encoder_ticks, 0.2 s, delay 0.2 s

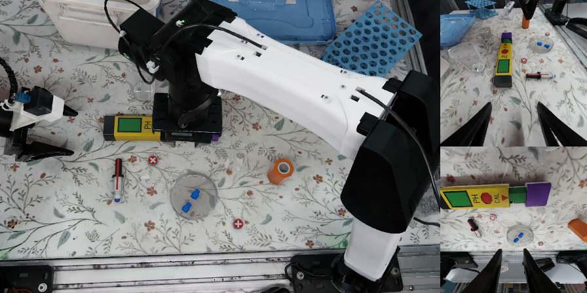R joints 50 114 98 -77 -6 53, 221 -13 113, -14 2 -99, -4 -100 -1, 33. L joints 6 102 49 -48 56 103, 257 192 61, -1 -84 -55, -100 2 -2, 70. Camera -1 3 694, 34 -12 -93, -4 -99 11
2618,3345,3160,1167,1980,2650,33,2119,3204,2608,1504,2689,3225,70

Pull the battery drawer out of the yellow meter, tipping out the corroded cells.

2617,3343,3158,1171,1983,2653,34,2107,3320,2648,1560,2772,3222,70
